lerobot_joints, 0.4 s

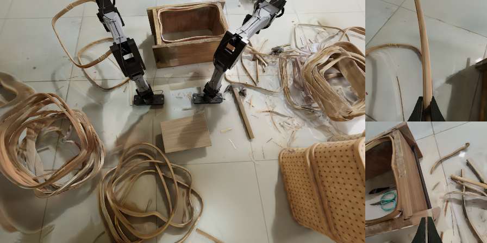R joints -45 89 89 -59 -34 -22, 326 -392 272, 69 10 -71, -13 -96 -25, 4. L joints 23 81 77 -41 -2 -2, 361 358 262, 63 31 -71, 44 -90 0, 11. Camera -414 5 898, 28 -3 -96, -4 -100 2
{"right_j1.pos": -45.2, "right_j2.pos": 89.0, "right_j3.pos": 88.9, "right_j4.pos": -59.3, "right_j5.pos": -34.1, "right_j6.pos": -22.4, "right_grip.pos": 5, "left_j1.pos": 23.4, "left_j2.pos": 80.7, "left_j3.pos": 76.6, "left_j4.pos": -41.4, "left_j5.pos": -1.9, "left_j6.pos": -2.2, "left_grip.pos": 11}

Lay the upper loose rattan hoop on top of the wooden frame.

{"right_j1.pos": -45.2, "right_j2.pos": 89.0, "right_j3.pos": 88.9, "right_j4.pos": -59.3, "right_j5.pos": -34.1, "right_j6.pos": -22.4, "right_grip.pos": 5, "left_j1.pos": 13.4, "left_j2.pos": 85.2, "left_j3.pos": 82.3, "left_j4.pos": -42.8, "left_j5.pos": -3.9, "left_j6.pos": -4.2, "left_grip.pos": 0}
